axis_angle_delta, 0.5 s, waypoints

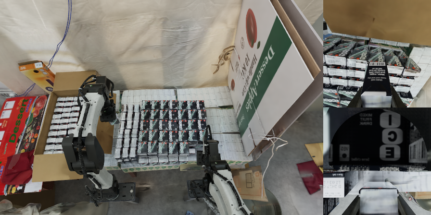R 164 -231 0, 45 -3 -89, -5 -100 0, 47. L 323 232 160, 3 0 -100, 99 16 3, 32. Camera -81 3 967, 49 -2 -87, -4 -100 0

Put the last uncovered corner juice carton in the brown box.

right position: -1.1 -3.1 10.8; rotation: -0.05 -0.35 -0.93 6.6; gripper: 4.0
left position: 5.6 13.9 -0.4; rotation: 0.29 -0.21 -0.93 6.6; gripper: 2.6
